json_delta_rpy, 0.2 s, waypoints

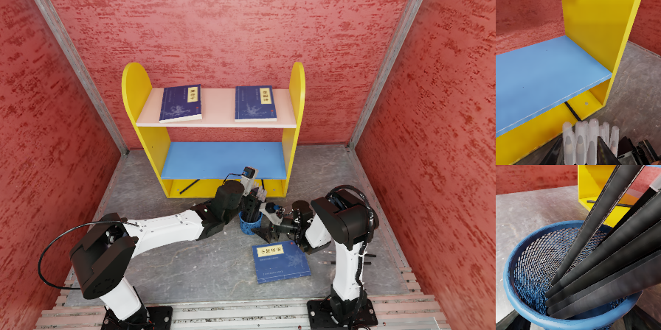R 300 -69 52, 34 90 -28, 93 -36 -2, 79. L 351 -53 193, 76 -52 -39, -56 -83 0, 29. Camera -125 -22 855, 66 -2 -75, -3 -100 0

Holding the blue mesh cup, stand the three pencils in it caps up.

{"right": {"position": {"x": 0.2, "y": -0.1, "z": 0.2}, "grip": 0.80}, "left": {"position": {"x": -4.8, "y": 3.0, "z": -3.0}, "rotation": {"roll": -0.1, "pitch": -0.6, "yaw": -0.4}, "grip": 0.25}}
